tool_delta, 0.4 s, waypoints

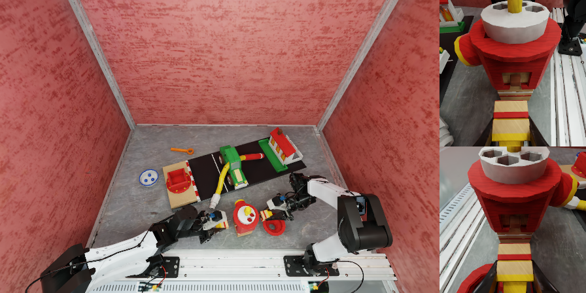R 199 794 287, -85 48 -23, -26 1 97, 31. L 16 789 246, 86 46 23, 26 1 -97, 31. Camera 886, 1 78 63, 100 -1 0

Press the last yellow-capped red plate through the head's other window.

R508500503500501501469 L504503505500500500469
